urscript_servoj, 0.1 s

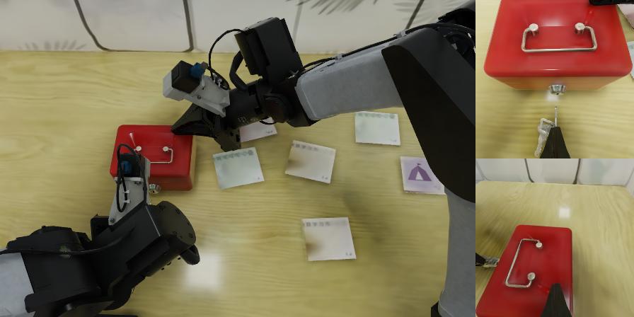R joints 35 117 63 9 -52 -39, 302 118 69, -9 90 -43, 99 11 1, 0. L joints -58 49 11 -25 -36 -49, 173 160 29, 69 1 -72, 0 -100 -1, 1. Camera -45 11 604, 48 2 -88, 3 -100 -1
servoj([0.6041, 2.0498, 1.1008, 0.1594, -0.9110, -0.6802]) # right
rq_move(255) # right
servoj([-1.0093, 0.8602, 0.1849, -0.4387, -0.6265, -0.8614]) # left
rq_move(252) # left

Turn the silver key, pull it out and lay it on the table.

servoj([0.6111, 2.0018, 1.1371, 0.0526, -0.8774, -0.6789]) # right
servoj([-0.7553, 0.6866, 0.2835, -0.6578, -0.4167, -0.6707]) # left
rq_move(254) # left
